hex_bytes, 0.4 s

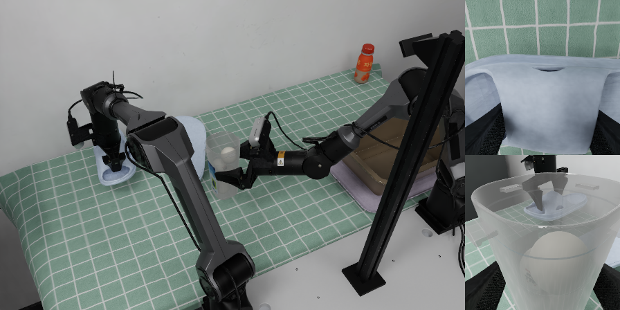R -21 728 732, -94 25 23, 24 1 97, 75. L -320 790 818, -7 99 12, -38 -14 91, 66. Camera 872, 0 69 72, 100 0 0

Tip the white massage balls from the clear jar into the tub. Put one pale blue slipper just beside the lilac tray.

800800800800800800A7B7FE7FD801800800800BDD
